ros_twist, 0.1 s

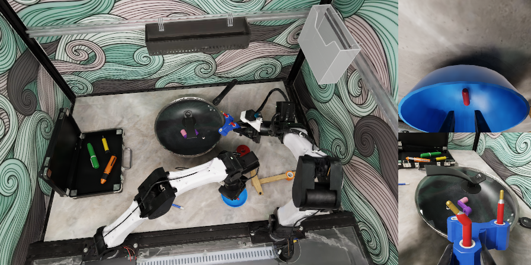R 365 -201 186, 36 87 -33, 93 -33 16, 24. L 143 -174 40, -19 -19 -96, 71 -71 0, 19. Camera -116 -31 968, 52 -2 -86, -9 -100 -3

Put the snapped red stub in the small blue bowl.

right_twist: {linear: {x: 0.000, y: 0.000, z: 0.000}, angular: {x: 0.00, y: 0.00, z: 0.00}}
right_gripper: {position: 0.000}
left_twist: {linear: {x: 0.000, y: 0.008, z: 0.071}, angular: {x: 0.00, y: 0.00, z: 0.00}}
left_gripper: {position: 0.020}
